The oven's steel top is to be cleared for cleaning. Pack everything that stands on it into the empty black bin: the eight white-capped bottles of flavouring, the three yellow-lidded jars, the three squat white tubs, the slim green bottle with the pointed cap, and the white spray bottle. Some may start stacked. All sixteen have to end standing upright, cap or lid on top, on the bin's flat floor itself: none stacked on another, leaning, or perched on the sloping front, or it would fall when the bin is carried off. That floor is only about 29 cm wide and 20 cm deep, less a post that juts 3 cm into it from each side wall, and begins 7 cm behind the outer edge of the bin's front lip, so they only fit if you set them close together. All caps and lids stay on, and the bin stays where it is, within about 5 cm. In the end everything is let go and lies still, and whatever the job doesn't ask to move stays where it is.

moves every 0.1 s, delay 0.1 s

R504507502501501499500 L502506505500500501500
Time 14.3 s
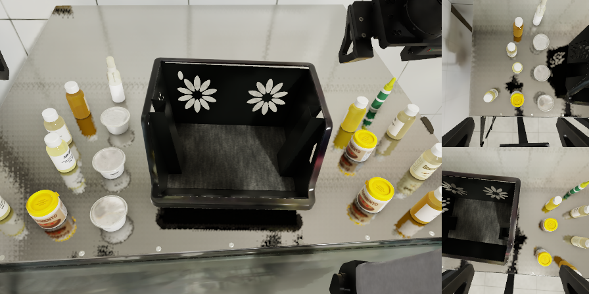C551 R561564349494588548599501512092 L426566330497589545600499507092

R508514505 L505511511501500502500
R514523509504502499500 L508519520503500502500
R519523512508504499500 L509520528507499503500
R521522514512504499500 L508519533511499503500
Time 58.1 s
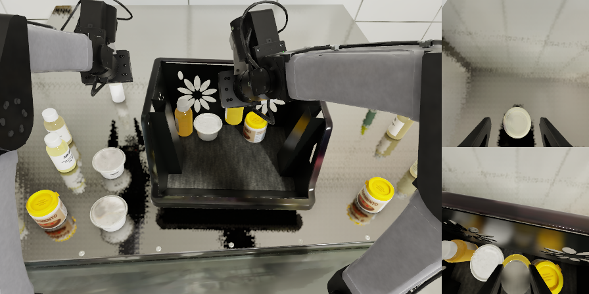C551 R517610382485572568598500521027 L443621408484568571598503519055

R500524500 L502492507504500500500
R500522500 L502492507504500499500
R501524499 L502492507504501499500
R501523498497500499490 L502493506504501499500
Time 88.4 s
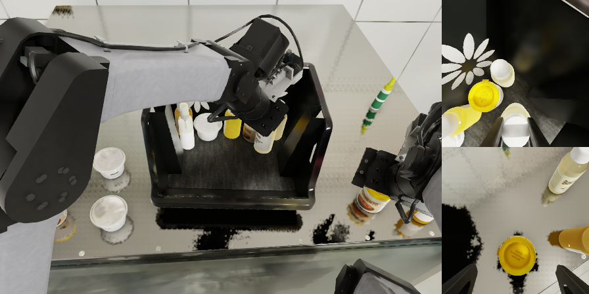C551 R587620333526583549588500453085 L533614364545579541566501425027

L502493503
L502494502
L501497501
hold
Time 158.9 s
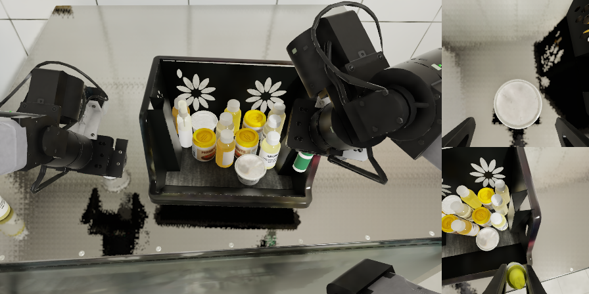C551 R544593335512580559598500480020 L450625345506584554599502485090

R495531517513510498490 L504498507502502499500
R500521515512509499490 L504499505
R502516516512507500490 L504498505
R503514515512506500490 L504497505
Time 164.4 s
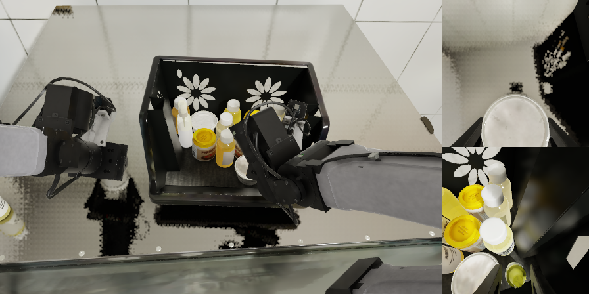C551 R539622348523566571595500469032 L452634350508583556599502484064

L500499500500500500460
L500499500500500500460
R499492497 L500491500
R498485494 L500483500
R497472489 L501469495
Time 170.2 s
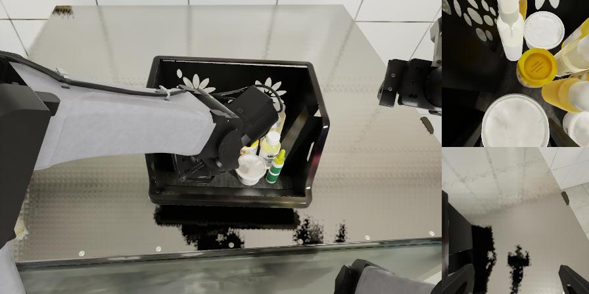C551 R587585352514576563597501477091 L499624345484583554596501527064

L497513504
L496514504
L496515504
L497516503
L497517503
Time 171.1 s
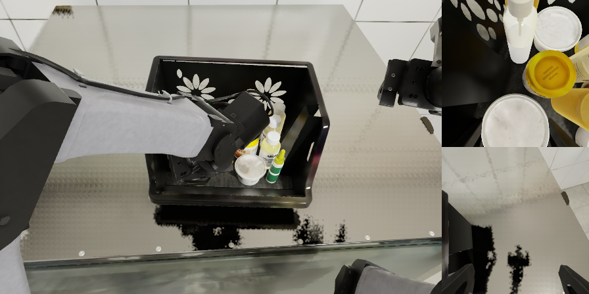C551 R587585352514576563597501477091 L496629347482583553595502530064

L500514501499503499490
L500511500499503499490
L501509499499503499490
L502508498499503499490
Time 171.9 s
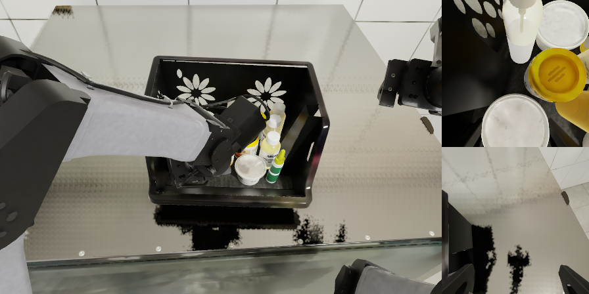C551 R587585352514576563597501477091 L496632347482583553596502529064

L502501500
hold
hold
hold
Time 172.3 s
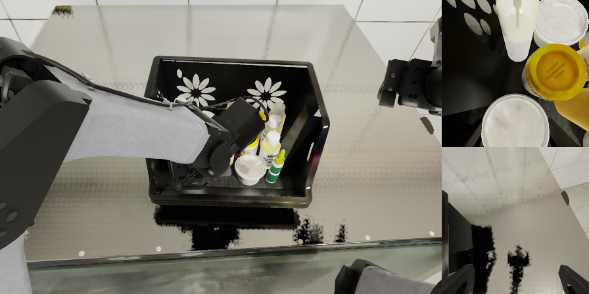C551 R587585352514576563597501477091 L496633347484583553596501527064

hold
L499500499500500500514
L499500499500500500509
L499499499500500500508
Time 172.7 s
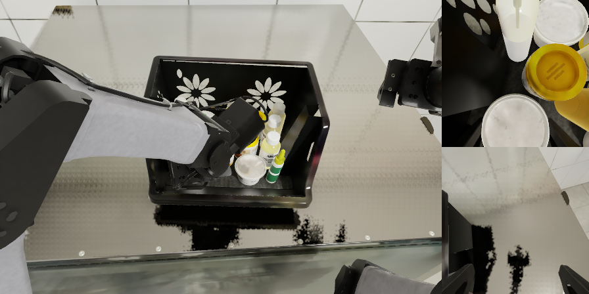C551 R587585352514576563597501477091 L496633347484583553596501527070

L500498500
L500498500
hold
L500498500
L501490498
L502482496
L503470487
L506458480502499500500
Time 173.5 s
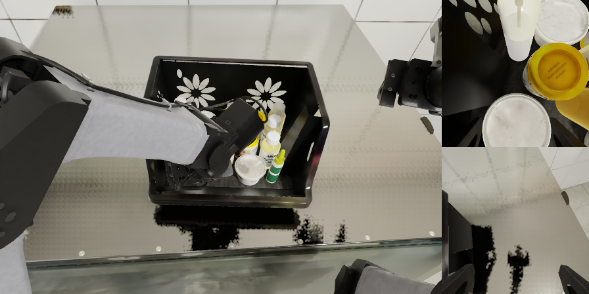C551 R587585352514576563597501477091 L496633347484583553596502527073

L504451472503499500500
L501450467504498500500
L485456468504496502500
L474462470504495504500
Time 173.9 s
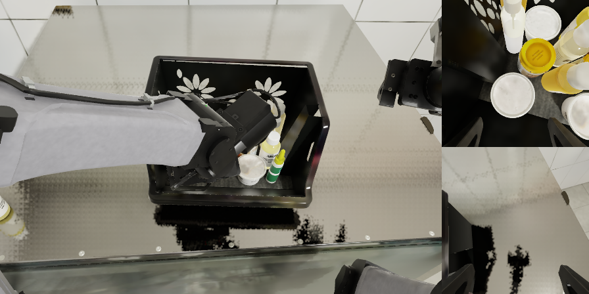C551 R587585352514576563597501477091 L499621339488583555597498524073

L462471475503495505500
L454481476502495506500
L449487479501496506494
L449489483501496506494
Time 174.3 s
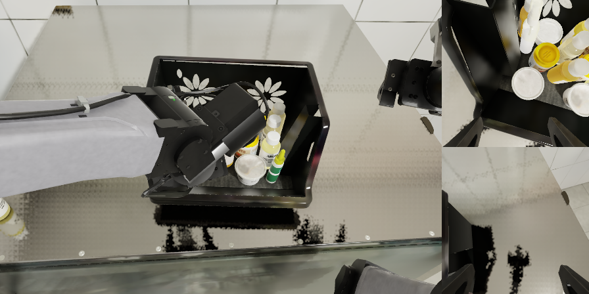C551 R587585352514576563597501477091 L491612332488581557597496526072

L447490487501497506495
L449491489501498507500
L450493489500499507500
L452494490500500506500
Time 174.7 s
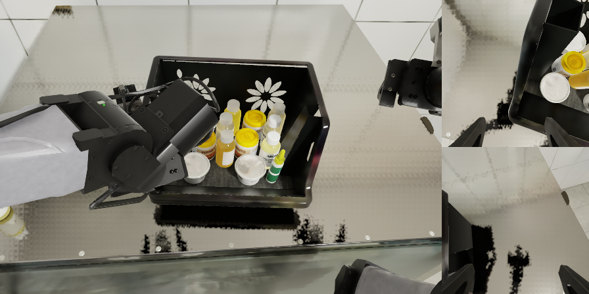C551 R587585352514576563597501477091 L476608328485580558595496530066

L452495490499501506500
L454496489498501505500
L458496489497502504500
L460497488497502504500
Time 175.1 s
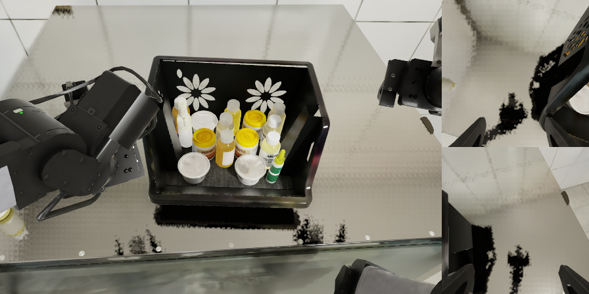C551 R587585352514576563597501477091 L460606327480578560594498534066

L461498487496503503494
L462498487496503503494
L463499488496503502500
L464500488496503502500
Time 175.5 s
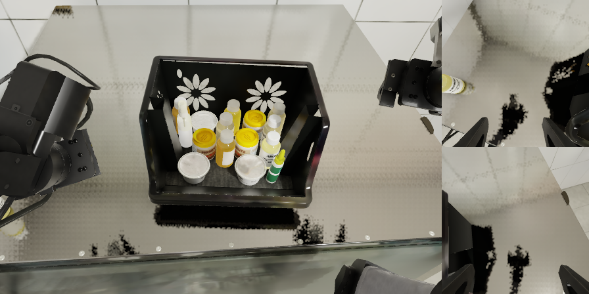C551 R587585352514576563597501477091 L445603325476577560592499539061

L465503489496504502500
L467503492496504501500
L469505495498505500500
L470505499499506500500
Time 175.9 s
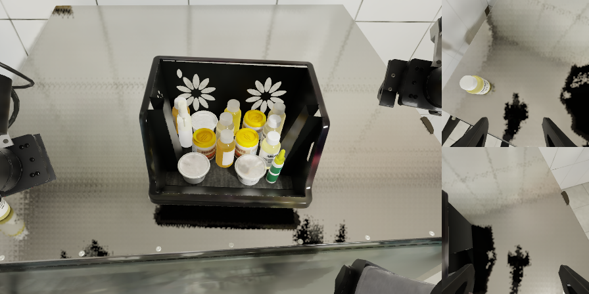C551 R587585352514576563597501477091 L429604320471578555590502544061

L471507502502506500500
L472505507504507501500
L484501511505508500500
L486500513505508501500
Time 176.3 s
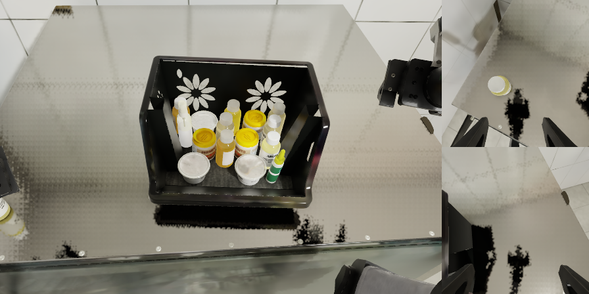C551 R587585352514576563597501477091 L417607316469580551588504548061

L487500514505507501500
L484503512505505501500
L489501511505505500500
L491499512505505501500
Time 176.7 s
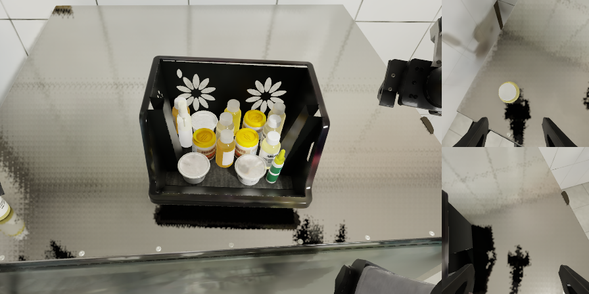C551 R587585352514576563597501477091 L411610317470580551588504547061

L492497512506505501500
L492499512505504501500
L493500511505503500500
L494500511505503500500
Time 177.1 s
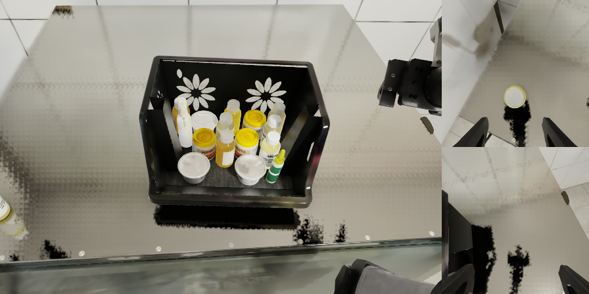C551 R587585352514576563597501477091 L408611317470580552589504546061

L494499511505503500500
L494500510505503500500
L496499510504503501500
L499497510504503501500
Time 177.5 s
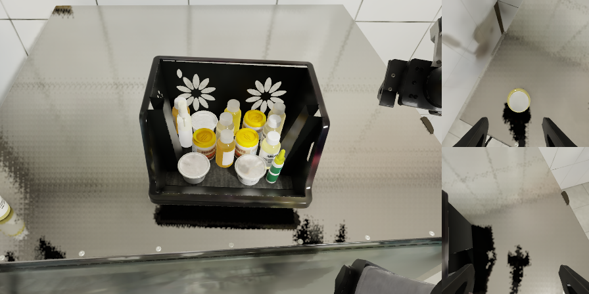C551 R587585352514576563597501477091 L406613317470580552589503546061

L500496510504503500500
L500496510504503500500
L501496510504503500500
L501495509504503500500
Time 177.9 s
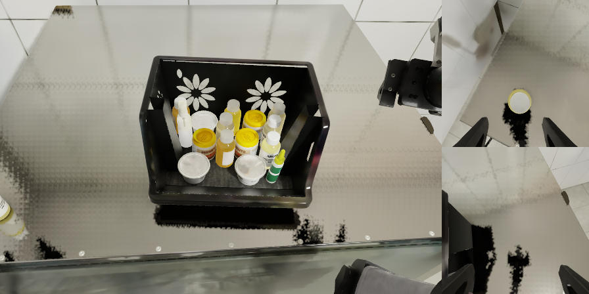C551 R587585352514576563597501477091 L406613318470580553589503546061

L501496508504502500500
L501497506503502500500
L500498504
hold
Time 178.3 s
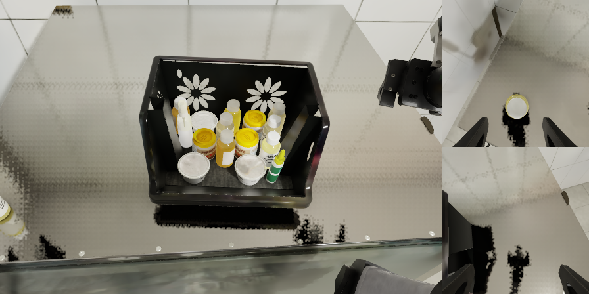C551 R587585352514576563597501477091 L406612320471578556590502544061

hold
hold
hold
L499508502
L498514504
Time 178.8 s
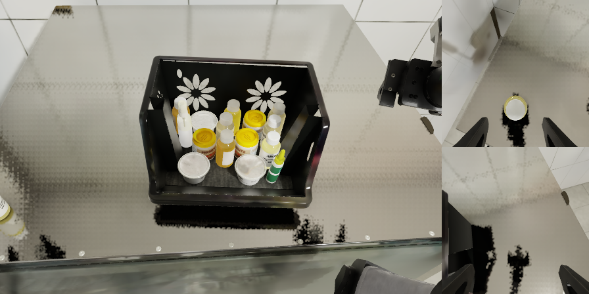C551 R587585352514576563597501477091 L406612320471577557590501543061

L498516504
L497514504
L496509505
L496508506
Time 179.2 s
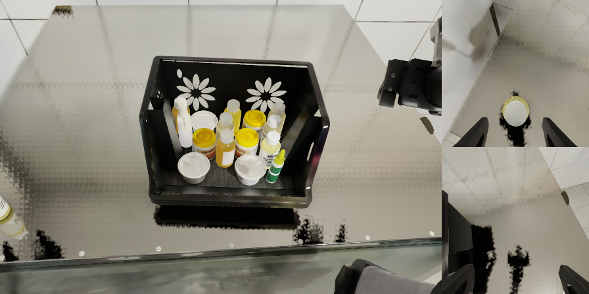C551 R587585352514576563597501477091 L406617321472578556590501543061

L497508505
L497507504
L497507504
L497508504
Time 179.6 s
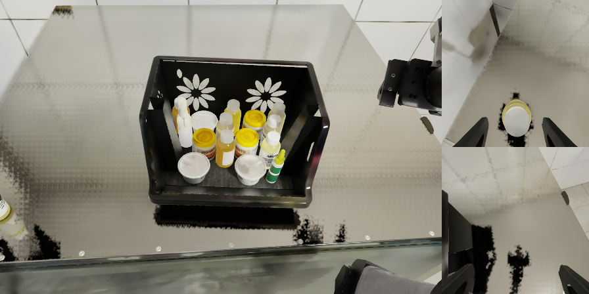C551 R587585352514576563597501477091 L405620322472578556590501543061

L498506503
L499503502
hold
hold
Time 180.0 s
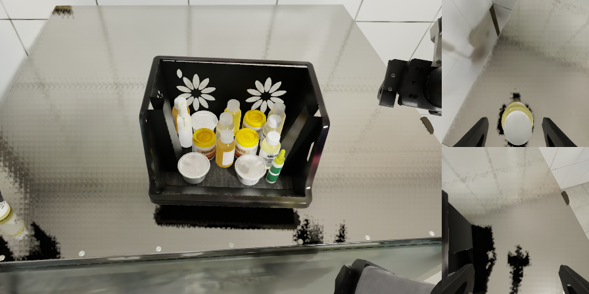C551 R587585352514576563597501477091 L404621322472578556590501543061

hold
hold
hold
L499501499
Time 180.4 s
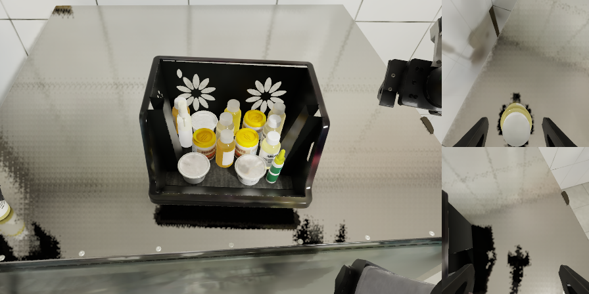C551 R587585352514576563597501477091 L404621323472577557590501543061

L499501498
L499501499
L499501499500499500460
L499500499500499500460
L499500499500499500460
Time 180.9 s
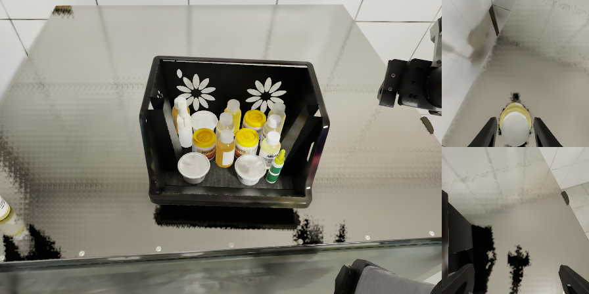C551 R587585352514576563597501477091 L405621323472577557590501543034

L499500499500499500474
L499500499500499500475
L499500499499499501475
L499492499
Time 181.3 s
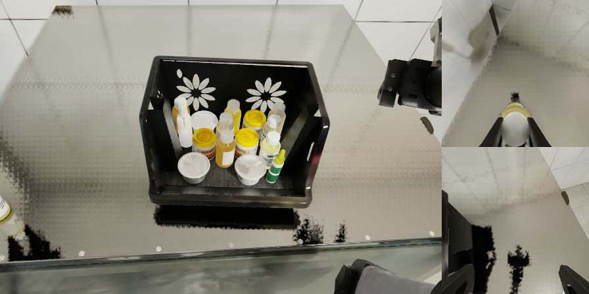C551 R587585352514576563597501477091 L404622323472577557590501543027

L500483499
L507471499500502500490
L514459500500504500490
L524453503502508501490
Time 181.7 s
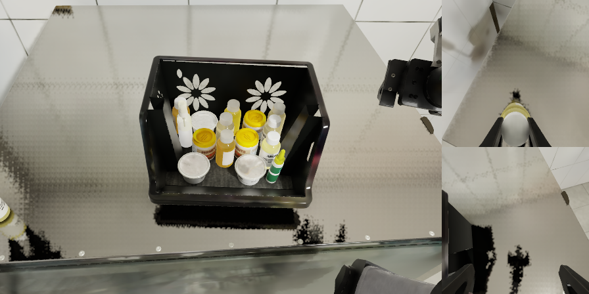C551 R587585352514576563597501477091 L406620322472579555590501543027

L531455504502510501490
L537463500500510500490
L538469497498510499490
L539470496498510499490
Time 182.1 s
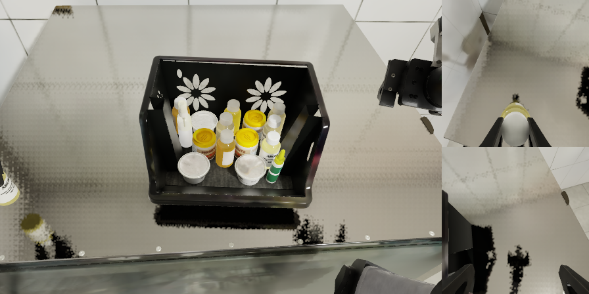C551 R587585352514576563597501477091 L415609325478577560595502532027

L538470496499510499490
L539471495500511500490
L539472495500511500490
L539473495500511500490
